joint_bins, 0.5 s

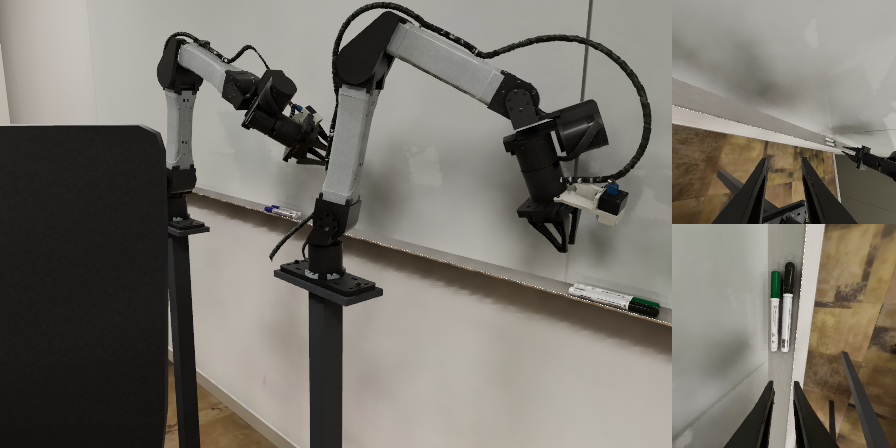R joints -60 101 74 -43 -16 32, 235 -632 99, 40 -16 -90, -92 -3 -40, 21. L joints -83 99 76 -24 -46 -91, 174 -113 199, 77 -38 -50, 10 -71 69, 36. Camera -624 -1083 330, 63 75 -22, 77 -64 0

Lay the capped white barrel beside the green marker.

128 127 127 129 128 128 56 128 128 128 128 128 128 98
